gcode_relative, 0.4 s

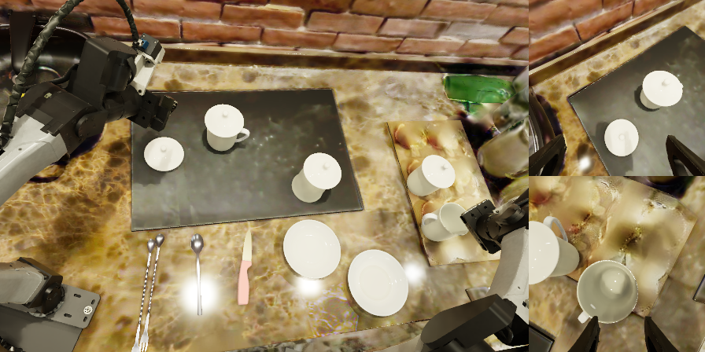R 405 -543 162, 41 -25 -88, -65 -75 -9, 43. L 396 227 257, 74 -15 -66, -20 -98 0, 92. Camera 1 14 862, 45 -7 -89, 25 -95 20

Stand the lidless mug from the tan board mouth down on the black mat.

T1 G91 G1 X1.7 Y-8.0 Z-10.9 A0.0 B0.3 C-0.6 S42.0
T2 G91 G1 X0.0 Y0.0 Z0.0 A0.0 B0.0 C0.0 S93.2
